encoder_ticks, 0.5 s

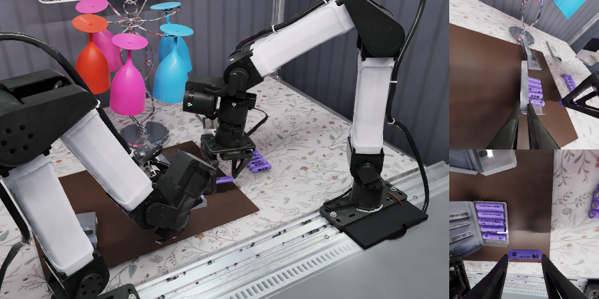R joints 54 94 61 -49 1 61, 182 -57 63, 8 11 -99, -12 -99 -12, 50. L joints -78 81 16 23 -49 -60, 181 66 61, 84 -32 -44, -13 -91 40, 10. Camera -498 322 621, 74 -42 -54, -49 -87 0
2662,3114,2737,1487,2058,2745,50,1162,2972,2229,2304,1494,1360,10

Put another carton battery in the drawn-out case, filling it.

2725,3241,2862,1506,2035,2829,45,1162,2972,2229,2304,1494,1360,5
